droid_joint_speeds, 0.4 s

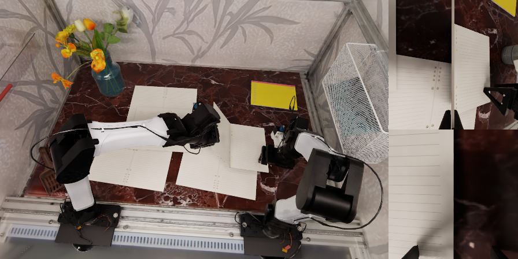R joints -13 83 39 -40 -13 -10, 234 -321 27, 17 19 -97, -4 -98 -20, 72. L joints -59 104 77 -23 -6 -65, 260 -99 138, 41 -49 -77, 2 -84 55, 2. Camera -162 -43 860, 53 2 -85, 6 -100 2

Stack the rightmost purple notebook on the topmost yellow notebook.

[-0.13, 0.08, 0.04, -0.06, -0.30, -0.12, 0.35, 0.00, 0.00, 0.00, 0.00, -0.01, 0.01, 1.00]
